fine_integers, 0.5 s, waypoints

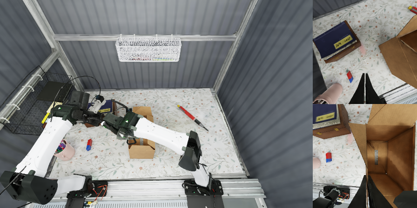R 224 84 212, 42 12 -90, 6 -99 -10, 3. L 301 242 237, 46 -19 -87, -39 -92 0, 0. Camera -128 -49 877, 64 -1 -77, -2 -100 0
22375,8449,21220,-29534,-509,-6611,306,30149,24158,23661,28822,-5813,7728,0

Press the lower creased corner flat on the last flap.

20727,10940,18531,-29816,-532,-5657,0,30120,24150,23733,28813,-5885,7625,0
